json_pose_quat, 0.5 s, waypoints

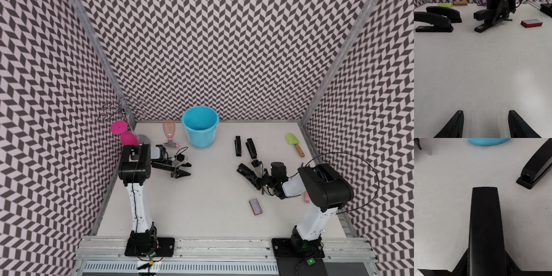R 333 -154 17, 54 64 -54, 73 -68 -8, 31. L 359 168 32, -2 -92 -39, -100 1 2, 51. Camera -120 53 885, 64 2 -77, 1 -100 -2
{"right": {"position": [0.333, -0.154, 0.017], "rotation": [0.220, -0.813, -0.333, -0.424], "gripper": 0.031}, "left": {"position": [0.359, 0.168, 0.032], "rotation": [0.399, 0.590, -0.588, 0.384], "gripper": 0.051}}

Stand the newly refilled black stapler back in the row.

{"right": {"position": [0.352, -0.228, 0.056], "rotation": [0.137, -0.819, -0.217, -0.513], "gripper": 0.019}, "left": {"position": [0.360, 0.168, 0.035], "rotation": [0.399, 0.588, -0.587, 0.388], "gripper": 0.052}}
